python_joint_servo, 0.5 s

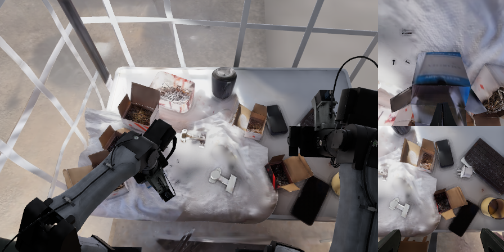R joints -14 77 97 -84 -5 -11, 272 -301 303, 45 -2 -89, -2 -100 1, 92. L joints -32 89 68 -65 -9 112, 255 123 111, 14 10 -99, -59 81 -1, 4. Camera -6 -19 903, 47 2 -88, 2 -100 -2
right.servo_j([-0.243, 1.338, 1.692, -1.463, -0.091, -0.200])
right.gripper.move(0.092)
left.servo_j([-0.560, 1.558, 1.183, -1.126, -0.160, 1.955])
left.gripper.move(0.004)

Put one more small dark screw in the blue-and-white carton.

left.servo_j([-0.557, 1.596, 1.126, -1.058, -0.160, 1.958])
left.gripper.move(0.000)
